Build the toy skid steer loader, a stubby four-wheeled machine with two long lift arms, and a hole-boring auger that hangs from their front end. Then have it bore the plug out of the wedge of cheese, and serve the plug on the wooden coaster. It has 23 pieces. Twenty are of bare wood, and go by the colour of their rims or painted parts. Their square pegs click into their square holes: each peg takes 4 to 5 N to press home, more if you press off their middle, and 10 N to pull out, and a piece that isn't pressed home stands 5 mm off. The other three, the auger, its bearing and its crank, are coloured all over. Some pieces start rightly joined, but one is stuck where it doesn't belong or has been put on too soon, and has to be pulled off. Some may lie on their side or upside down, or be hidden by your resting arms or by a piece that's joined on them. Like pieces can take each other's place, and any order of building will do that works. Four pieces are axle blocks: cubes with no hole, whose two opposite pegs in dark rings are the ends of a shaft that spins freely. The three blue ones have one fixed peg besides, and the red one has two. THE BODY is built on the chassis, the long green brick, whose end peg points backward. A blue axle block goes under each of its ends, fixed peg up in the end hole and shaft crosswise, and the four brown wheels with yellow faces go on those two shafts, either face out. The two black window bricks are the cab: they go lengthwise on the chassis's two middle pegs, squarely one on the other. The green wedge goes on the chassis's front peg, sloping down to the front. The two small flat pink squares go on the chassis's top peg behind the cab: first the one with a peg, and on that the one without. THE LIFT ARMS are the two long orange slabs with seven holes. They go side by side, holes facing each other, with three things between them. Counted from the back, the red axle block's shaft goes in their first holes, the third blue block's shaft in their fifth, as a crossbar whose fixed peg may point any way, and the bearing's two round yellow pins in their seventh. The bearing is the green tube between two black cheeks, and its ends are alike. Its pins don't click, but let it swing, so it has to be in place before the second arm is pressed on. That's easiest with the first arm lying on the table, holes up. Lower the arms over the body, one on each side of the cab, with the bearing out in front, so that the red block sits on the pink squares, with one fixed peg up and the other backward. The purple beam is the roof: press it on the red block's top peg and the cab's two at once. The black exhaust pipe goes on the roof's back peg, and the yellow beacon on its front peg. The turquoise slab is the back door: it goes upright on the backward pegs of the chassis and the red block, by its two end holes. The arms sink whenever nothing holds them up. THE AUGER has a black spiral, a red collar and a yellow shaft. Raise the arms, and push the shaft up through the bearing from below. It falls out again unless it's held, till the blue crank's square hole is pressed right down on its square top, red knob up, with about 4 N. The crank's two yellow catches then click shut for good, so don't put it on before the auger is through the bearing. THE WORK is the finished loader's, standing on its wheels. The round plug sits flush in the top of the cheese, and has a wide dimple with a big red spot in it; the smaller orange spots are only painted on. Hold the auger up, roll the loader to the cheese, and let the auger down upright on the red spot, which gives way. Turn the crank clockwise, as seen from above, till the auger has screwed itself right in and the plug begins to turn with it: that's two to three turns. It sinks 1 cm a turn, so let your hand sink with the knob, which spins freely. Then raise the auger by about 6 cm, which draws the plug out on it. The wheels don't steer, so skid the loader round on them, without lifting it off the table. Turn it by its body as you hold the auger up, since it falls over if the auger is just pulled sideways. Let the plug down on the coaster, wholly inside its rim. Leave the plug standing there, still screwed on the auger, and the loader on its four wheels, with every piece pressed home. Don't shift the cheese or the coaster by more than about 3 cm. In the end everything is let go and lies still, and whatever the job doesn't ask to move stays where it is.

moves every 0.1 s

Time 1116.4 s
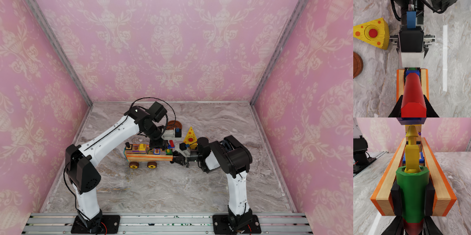C550 R489701353401513502502500600026 L488674352540592499498500400022

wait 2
L500503500
L500505500
L501505500
L501503501
L502503501
L502505501
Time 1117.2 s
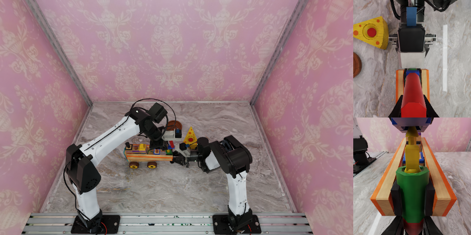C550 R489701353401513502502500600026 L488676352539592499498500400022

L501507500
L502507500
L502509500
L501510500
L501510500
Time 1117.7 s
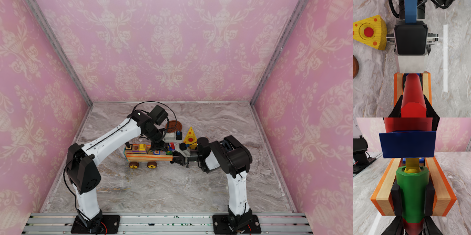C550 R489701353401513502502501600026 L489680352540592499498500400022

L501510500
L500510500
L499510499
L499511499499499502490
L499512499498499503490
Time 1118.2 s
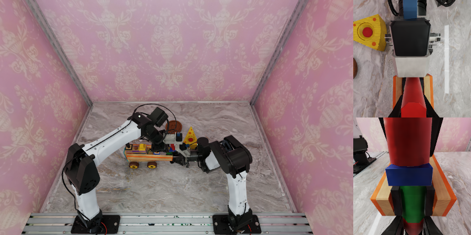C550 R489701353401513502502501600026 L489682352541591500498501400022

L499513499498499503490
L499515499497500503490
L499515499497500503490
L498513499497500503490
L498513499497500503490
L498513499497500503490
L498512499497500503490
L498512499497500503490
L498512499497500503490
L498512499497500503490
L498511499497500503490
L498511499497500503490
L498511499497500503490
L498511499497500503490
L498511499497500503490
L498511499497500503490
L498511499497500503490
L498511499497500503490
L499508499498500502490
L499505500
L499502500499500501490
L500499500500500500490
L500496501
L500495501
L500495501
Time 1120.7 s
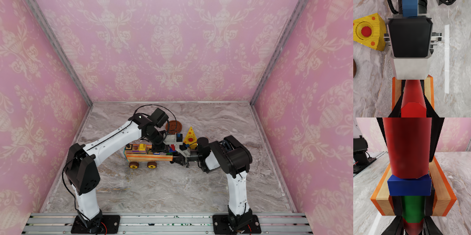C550 R489701353401513502502501600026 L490683352540592500498501400022

L500495501
L500495501
L500495501
L500495501
L500495501
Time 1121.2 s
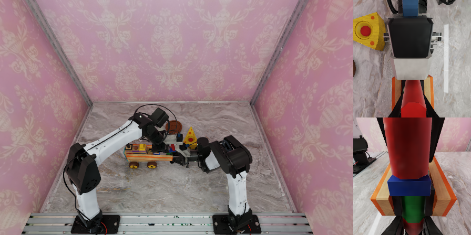C550 R489701353401513502502501600026 L490683352540592499498500400022

L500495501
L500495501
L500495501
L500495501
L500495501
L501496501
L501496501
L501497501
L501497501
L501497501
L501497501
L501497501
L501497501
L501497501
L501497501
L501497501
L501498501
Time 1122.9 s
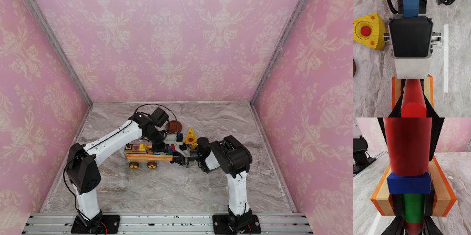C550 R489701353401513502502500600026 L489682352540592499498500400022

L500491499
L499487498
L499483497
R501502499 L499485497
R501505499 L499484496
R502507499497501498490 L498483496
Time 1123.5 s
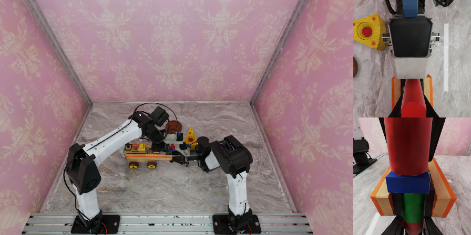C550 R489699353401511501501497600026 L489680352539592500498501400022

R502507499497501498490 L498481495500501499490
R502508499497501498490 L499479495
R501509499497501498490 L500478494
R502511499496501498490 L500479495
R502512499496502498490 L500480495500501497490
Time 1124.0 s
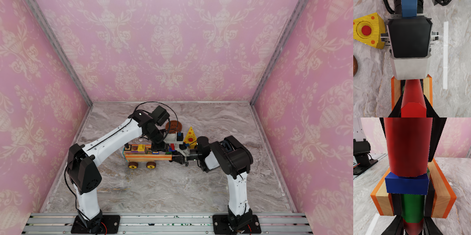C550 R488698353401510500499496600026 L489679351537593499497500400022

R503513499496502497490 L500481495500501496490
R503514499496502497490 L501482495500501496490
R503514499496502497490 L501482495500501496490
R503514499496502497490 L501482495500501496490
R503515499496502497490 L501483495500501496490
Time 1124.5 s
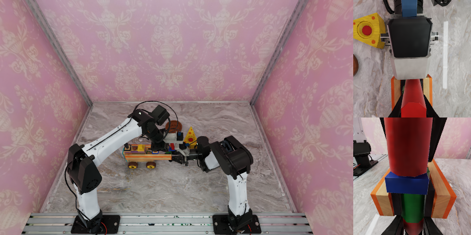C550 R488697353400510500499496600026 L489678351536593499497500400022

R504517499496502497490 L501485496500501496490
R504518499495502496490 L501487496500501496490
R504519499495502496490 L502488496500501496490
R504520499495502496490 L502489496500501496490
R504521499495502496490 L502490496500501496490
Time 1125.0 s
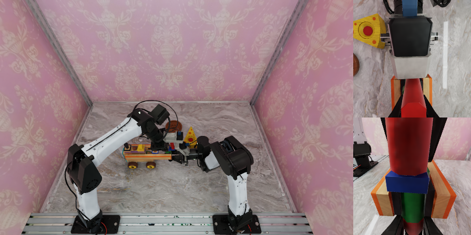C550 R488696353400509500499495600026 L489677351536593499497500400022

R504521499495502496490 L501490496500501497490
R504521499495502496490 L501491496500501497490
R504521499495502496490 L502491496500501497490
R504522499495502495490 L502492497500501497490
R505523499494502495490 L502493497500501497490
R505524499494502495490 L502495497
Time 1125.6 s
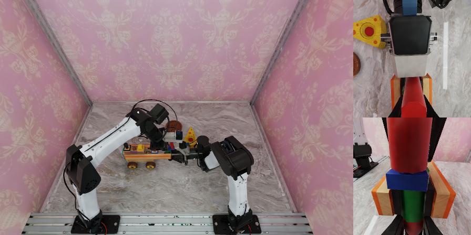C550 R487694353400508499499494600026 L488675351537593500497501400022

R505526499493502495490 L503496497
R506528499493503494490 L503498498
R506528499493503494490 L503499498
R506528499493503494490 L503499498
R506529499493503494490 L503499498
R506529499493503494490 L503499498
R506529499493503494490 L503500498
R506529499493503494490 L503500498
R506529499493503494490 L503500499
R506529499493503494490 L502500499
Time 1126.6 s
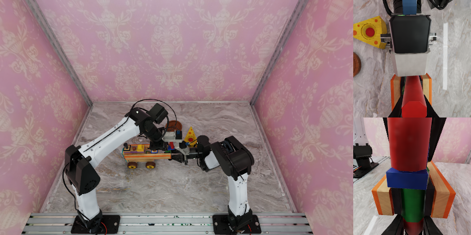C550 R487693353400507499498493600026 L488675351538592500498501400022

R500500500500500500490 L500500500500500500490
hold
hold
R501506501 L500505501
R501511501 L501509501
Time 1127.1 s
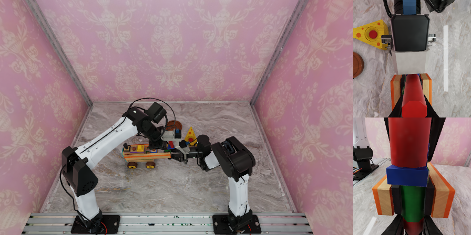C550 R487691353400506499498492600026 L488672350540592501498502400022

R502511501 L501510502
R502511501 L501510502
R502512501 L501509502499500502514
R502511501 L501509502
R501511501 L500510503500500503521
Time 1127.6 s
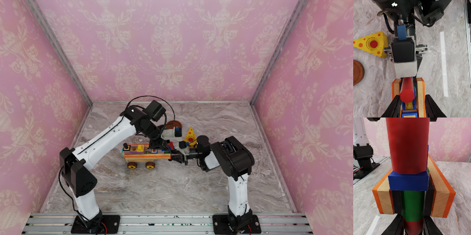C550 R487695352400509498498497600026 L491666348548587498494501400037

R500500502 L491525508500497510511
R499491503505500502490 L488535511500495514506
R499490503506500503490 L488535512500495514500
R499490503505500503490 L488533512501495514500
R499490503505500502490 L488524512502496512500
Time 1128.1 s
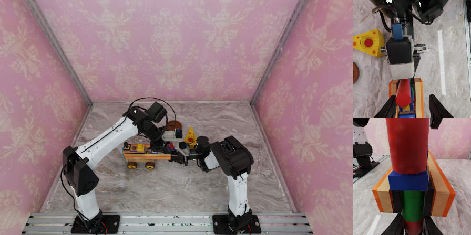C550 R488696352400509499498497600026 L491672348544589495494498400045

R499492502504500502490 L490512510504496508500
R499494502 L492503508504497505500
R499494502 L494500506504498503500
R500495502 L496498504503499502500
R500503502500499499490 L495488502
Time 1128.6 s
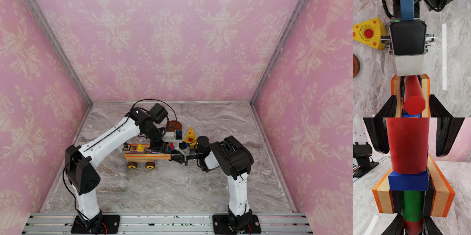C550 R487695352400508499499494600026 L488675350538592499497500400045

R500510503499498498490 L494478501
R500516503498497497490 L492468500
R501523502497497496490 L491462500
R502528500495496495490 L489465498
R502531499494496495490 L486470497
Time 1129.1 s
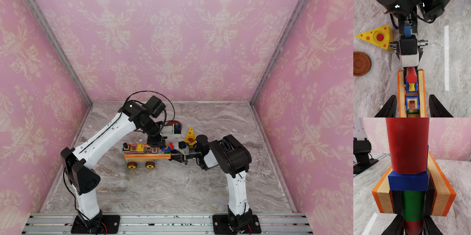C550 R487698354401510497497493600026 L487662351541591503497504400045

R502527498494496496490 L477479497496500501500
R502524496495497497490 L468485496495501501500
R502518495495498497490 L460492495495501500512
R502514495496498498490 L458489494497502497512
R502513495496498498490 L459488490498503495506
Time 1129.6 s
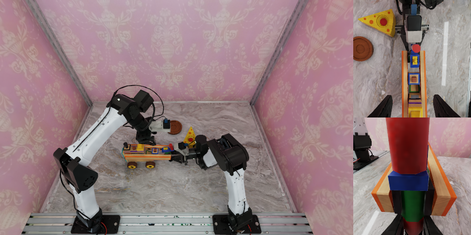C550 R487701355401511496495494600026 L474660354537593502501501400057

R502513495495498498490 L461488489499504493500
R501513495495498498490 L463492490499504493500
R501513495495498498490 L464496491498504493500
R501513495495499498490 L465498492498505493500
R501512496495500497490 L466499492499505493500
